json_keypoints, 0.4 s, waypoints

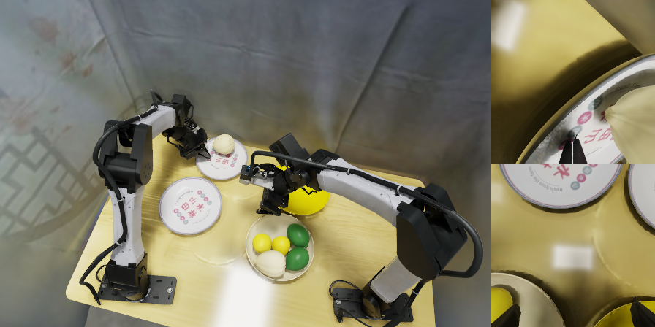R 247 -7 104, 5 52 -86, 99 -10 -1, 85. L 434 179 19, 2 -53 -85, 33 -80 51, 0. Camera -129 24 855, 54 2 -84, 6 -100 1
{"right": {"points": [241.6, -69.1, 206.5, 195.2, -1.7, 104.3, 299.2, -12.6, 103.3]}, "left": {"points": [430.9, 242.4, 121.0, 436.9, 170.9, 24.3, 430.2, 186.8, 14.1]}}

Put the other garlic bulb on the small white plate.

{"right": {"points": [93.6, -125.2, 221.6, 35.1, -82.5, 112.4, 139.8, -70.8, 111.7]}, "left": {"points": [429.5, 242.5, 113.9, 433.3, 173.8, 15.1, 426.4, 190.0, 5.6]}}
